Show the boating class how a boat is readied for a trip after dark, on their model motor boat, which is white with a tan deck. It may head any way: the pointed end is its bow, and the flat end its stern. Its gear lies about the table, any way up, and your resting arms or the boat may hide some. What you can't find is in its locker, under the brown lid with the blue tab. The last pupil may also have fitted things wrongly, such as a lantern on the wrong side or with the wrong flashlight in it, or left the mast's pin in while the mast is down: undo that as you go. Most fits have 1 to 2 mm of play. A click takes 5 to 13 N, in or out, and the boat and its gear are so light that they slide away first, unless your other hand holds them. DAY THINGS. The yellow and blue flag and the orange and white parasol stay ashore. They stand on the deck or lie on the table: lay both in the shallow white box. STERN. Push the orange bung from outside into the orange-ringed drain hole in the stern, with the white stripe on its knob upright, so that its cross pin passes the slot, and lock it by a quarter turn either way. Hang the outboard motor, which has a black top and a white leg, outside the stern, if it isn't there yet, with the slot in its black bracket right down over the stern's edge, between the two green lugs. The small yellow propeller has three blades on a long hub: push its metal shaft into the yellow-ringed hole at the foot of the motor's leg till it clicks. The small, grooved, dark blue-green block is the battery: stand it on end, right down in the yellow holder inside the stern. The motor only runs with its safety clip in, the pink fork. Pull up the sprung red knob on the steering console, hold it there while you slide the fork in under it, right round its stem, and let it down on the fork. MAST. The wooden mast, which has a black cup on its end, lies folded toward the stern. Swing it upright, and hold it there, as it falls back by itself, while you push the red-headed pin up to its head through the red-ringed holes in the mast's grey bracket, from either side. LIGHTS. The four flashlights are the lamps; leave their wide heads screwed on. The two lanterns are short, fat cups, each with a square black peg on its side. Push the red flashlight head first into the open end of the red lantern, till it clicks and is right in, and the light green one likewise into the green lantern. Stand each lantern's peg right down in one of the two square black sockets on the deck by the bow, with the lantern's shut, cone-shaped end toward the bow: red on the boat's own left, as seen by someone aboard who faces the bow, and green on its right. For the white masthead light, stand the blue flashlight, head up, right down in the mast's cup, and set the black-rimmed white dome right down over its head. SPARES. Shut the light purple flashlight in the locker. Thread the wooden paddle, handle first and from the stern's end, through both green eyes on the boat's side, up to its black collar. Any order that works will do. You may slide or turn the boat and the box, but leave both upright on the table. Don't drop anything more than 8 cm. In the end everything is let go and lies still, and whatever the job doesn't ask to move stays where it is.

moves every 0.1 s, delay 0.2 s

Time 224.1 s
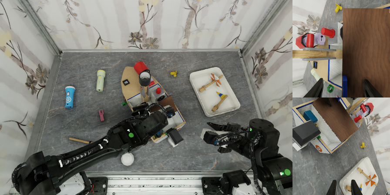C563 R556659297452561563526441576022 L501677320516564575539566436065

L505495492478501485500
L505500489476502486500
L505505488476502486500
L506506488475502486500
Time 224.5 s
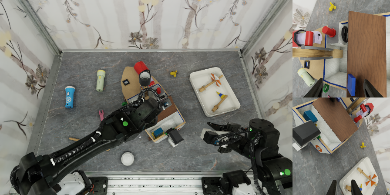C563 R556659297452561563526441576022 L501674319525575561548545425065

L508511488475503486500
L509513489475503486500
L509514489476503486500
L510512489479503486500
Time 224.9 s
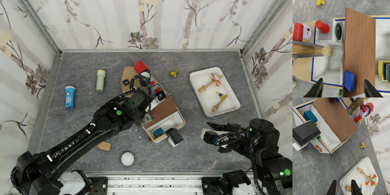C563 R556659297452561563526441576022 L501675317534583545553523418065

L510509490483503488500
L510508491485503489500
L509508492486503490500
L507510494487503491500
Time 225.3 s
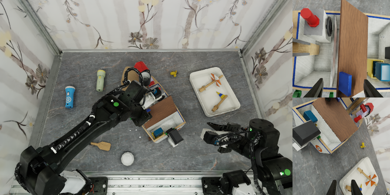C563 R556659297452561563526441576022 L502678315543586529554501416065

L507510494487502491500
L507507494491502493500
L506505494494502495500
L505503495496503497500
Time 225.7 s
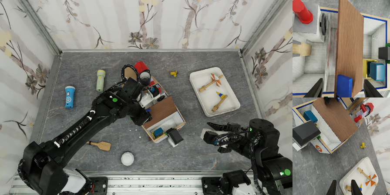C563 R556659297452561563526441576022 L503680314550585519554487417065

L504504496497502498500
L503504497498502499500
L503504497
L502504498
